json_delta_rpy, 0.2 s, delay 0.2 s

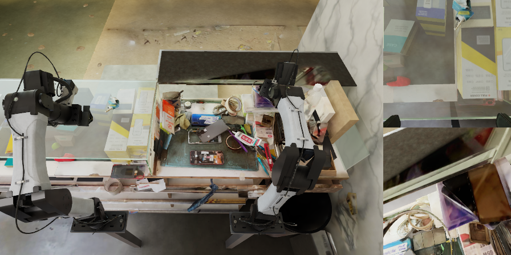R 469 -376 282, 73 -15 -66, -32 -94 -14, 3. L 281 354 322, 47 -1 -88, -1 -100 1, 92. Camera -173 -45 938, 56 0 -83, 1 -100 1

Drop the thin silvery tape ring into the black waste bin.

{"right": {"position": {"x": -27.9, "y": -10.4, "z": -5.0}, "rotation": {"roll": 1.8, "pitch": 2.7, "yaw": -3.2}, "grip": 0.00}}
